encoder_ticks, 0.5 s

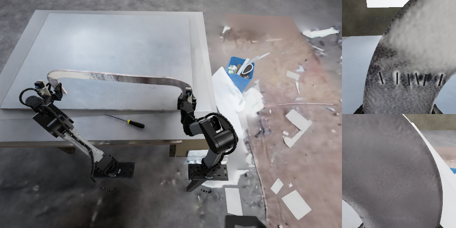R joints 28 96 29 55 30 6, 403 -134 129, 98 -5 -18, -5 -100 1, 59. L joints 54 137 83 56 58 -1, 447 631 139, 100 -6 2, -5 -100 -1, 56. Camera -181 -32 989, 47 -1 -88, 2 -100 2
2363,3137,2372,2675,2394,2116,59,2665,3607,2994,2681,2703,2038,56

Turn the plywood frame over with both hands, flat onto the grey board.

2372,3291,2338,2959,2400,2070,19,2679,3703,2998,2909,2704,1910,16
